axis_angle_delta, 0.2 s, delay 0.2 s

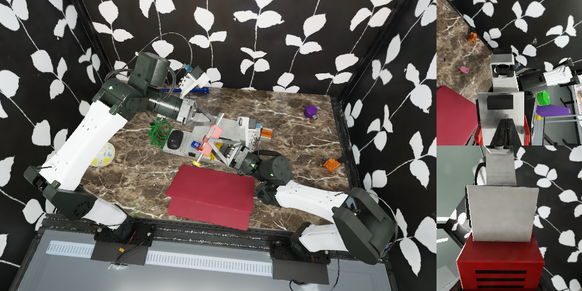R 177 17 376, 17 86 49, 58 31 -75, 50. L 215 19 414, -2 -92 -38, -60 -29 74, 0. Camera -175 -28 909, 54 4 -84, 9 -100 2

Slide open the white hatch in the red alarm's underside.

right rotation: 0.29 0.50 -0.81 0.4; gripper: 0.8
left position: 2.3 -1.1 0.6; rotation: 0.62 0.20 0.76 2.0; gripper: 0.0
